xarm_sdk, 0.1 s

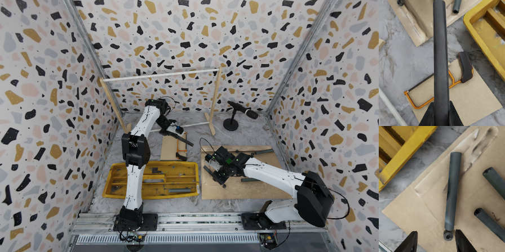R 197 -96 90, 15 22 -96, 72 -69 -4, 43. L 411 126 157, -13 -52 -84, -83 53 -20, 14. Camera -125 66 894, 64 -2 -77, -1 -100 1
right.set_servo_cartesian([197.3, -96.4, 89.6, -177.4, -15.5, 45.5])
right.set_gripper_position(384)
left.set_servo_cartesian([410.6, 126.3, 156.9, -166.9, -30.2, -129.2])
left.set_gripper_position(130)

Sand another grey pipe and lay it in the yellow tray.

right.set_servo_cartesian([203.4, -111.4, 94.6, -179.9, -15.9, 42.2])
right.set_gripper_position(391)
left.set_servo_cartesian([410.5, 126.3, 156.9, -166.9, -30.3, -129.2])
left.set_gripper_position(0)
